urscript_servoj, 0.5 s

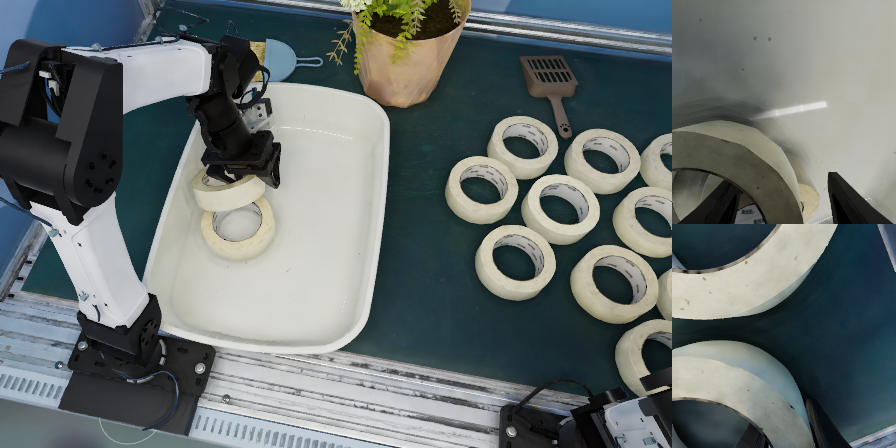R joints -62 72 27 -31 -9 -34, 121 -476 16, 25 -13 -96, -46 -89 0, 24. L joints -9 106 70 -57 16 -7, 301 213 54, -9 -27 -96, -1 -96 27, 63. Camera -117 -1 746, 47 9 -88, 19 -98 0
servoj([-1.0840, 1.2629, 0.4644, -0.5428, -0.1587, -0.5961]) # right
rq_move(190) # right
servoj([-0.1516, 1.8528, 1.2199, -0.9983, 0.2807, -0.1180]) # left
rq_move(84) # left

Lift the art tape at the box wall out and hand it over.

rq_move(255) # right
servoj([-0.1539, 1.8175, 1.2222, -0.9860, 0.2653, -0.1217]) # left
rq_move(85) # left
